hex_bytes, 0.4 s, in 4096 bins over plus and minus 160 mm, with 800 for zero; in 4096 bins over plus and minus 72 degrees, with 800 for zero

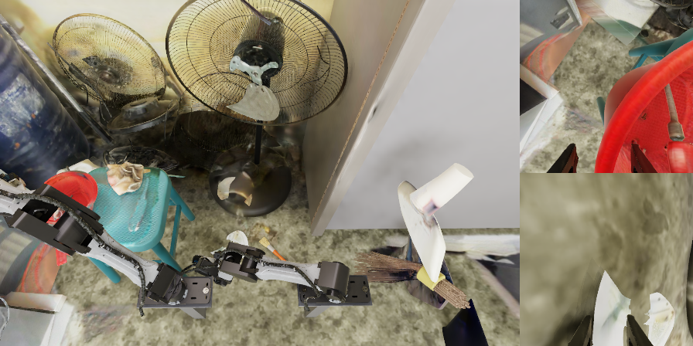R -167 1364 401, -15 73 66, 22 -63 74, 29. L -648 847 377, -14 95 28, 82 -4 57, 44. Camera 1386, 1 85 52, 100 -1 0

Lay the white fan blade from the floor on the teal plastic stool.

800804802800800800AD9800800800800800800839
